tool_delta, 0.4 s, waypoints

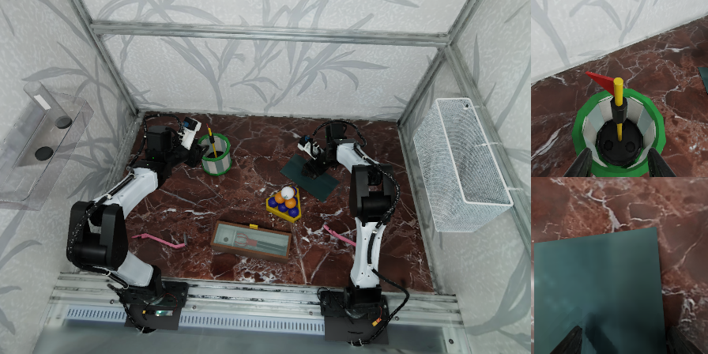R 173 955 614, -40 88 26, 68 10 73, 64. L -216 793 600, 47 50 73, 84 0 -54, 44. Camera 972, 0 86 51, 100 0 0

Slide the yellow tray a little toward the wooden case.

R495495504500497501501 L500500500500500500499
